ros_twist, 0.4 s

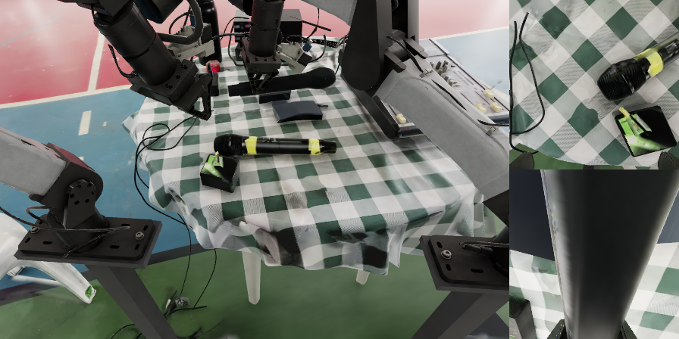R 390 80 76, 11 19 -98, -94 -30 -16, 34. L 201 180 134, 36 -20 -91, -50 -87 0, 89. Camera -252 0 412, 72 11 -68, 10 -99 -5

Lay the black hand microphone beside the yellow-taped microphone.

right_twist: {linear: {x: -0.002, y: -0.001, z: 0.002}, angular: {x: 0.00, y: 0.00, z: -0.01}}
right_gripper: {position: 0.008}
left_twist: {linear: {x: 0.000, y: 0.000, z: 0.000}, angular: {x: 0.00, y: 0.00, z: 0.00}}
left_gripper: {position: 0.090}
